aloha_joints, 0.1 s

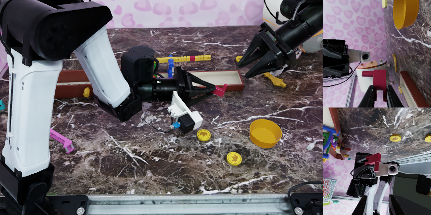R joints 6 100 76 -76 -52 63, 267 -140 162, -20 76 -61, -91 -38 -17, 27. L joints -39 117 39 69 44 104, 267 -62 97, 11 -99 -13, 10 14 -98, 18. Camera -219 45 540, 70 1 -72, 0 -100 -2
[-0.688, 2.046, 0.675, 1.208, 0.774, 1.816, 0.20, 0.105, 1.748, 1.322, -1.323, -0.904, 1.106, 0.30]

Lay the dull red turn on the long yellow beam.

[-0.701, 2.030, 0.680, 1.279, 0.779, 1.798, 0.13, 0.105, 1.748, 1.322, -1.323, -0.904, 1.106, 0.30]
